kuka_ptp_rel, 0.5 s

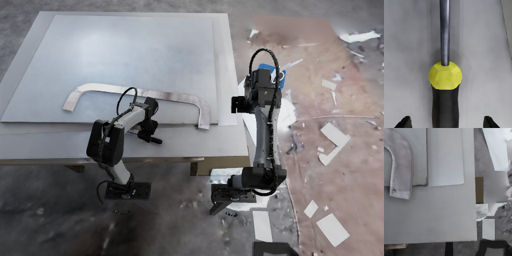R joints -4 80 97 -81 -3 -3, 297 -262 284, 43 2 -90, 1 -100 -1, 93. L joints -16 97 61 -55 0 -89, 271 171 40, -2 0 -100, 95 -30 -2, 60. Camera -181 -32 989, 47 -1 -88, 2 -100 2

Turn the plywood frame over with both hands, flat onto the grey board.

R: PTP_REL {A1 6.46, A2 5.71, A3 -0.47, A4 2.03, A5 2.46, A6 6.80}
L: PTP_REL {A1 8.87, A2 -4.32, A3 0.89, A4 0.64, A5 -3.57, A6 18.50}
L: GRIP(93.2)
